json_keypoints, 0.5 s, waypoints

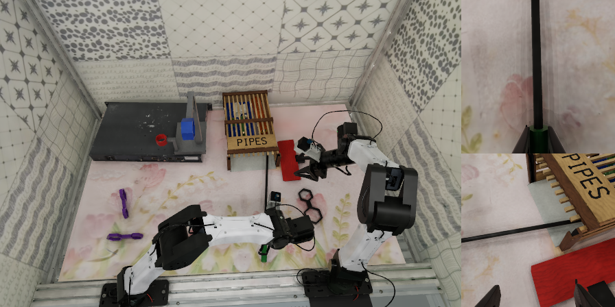R 360 -241 107, 24 72 -65, 95 -32 -2, 67. L 181 -110 36, 52 3 -86, -17 -98 -14, 17. Camera -138 5 928, 57 -1 -82, -5 -100 -2
{"right": {"points": [331.3, -327.7, 185.2, 318.6, -226.8, 108.1, 400.9, -255.0, 106.7]}, "left": {"points": [119.1, -113.7, 138.9, 177.9, -128.2, 33.6, 184.2, -92.1, 38.7]}}

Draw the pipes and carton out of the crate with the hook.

{"right": {"points": [335.8, -301.9, 193.8, 351.9, -217.9, 99.9, 416.2, -270.8, 100.5]}, "left": {"points": [51.4, -108.8, 151.6, 109.9, -116.8, 46.7, 111.9, -97.0, 48.2]}}
